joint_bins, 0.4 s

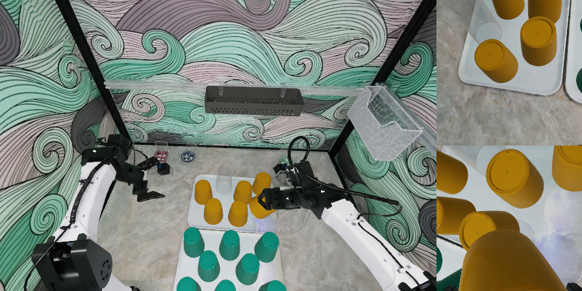R joints 21 85 74 -48 -16 14, 329 -130 191, 38 43 -82, 27 -90 -35, 75. L joints 8 95 97 -79 38 90, 342 248 246, 26 -60 -76, -97 -13 -23, 92. Camera -46 39 852, 69 3 -72, 5 -100 1

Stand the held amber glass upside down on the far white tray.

140 141 109 150 162 113 96 129 128 127 129 129 129 255
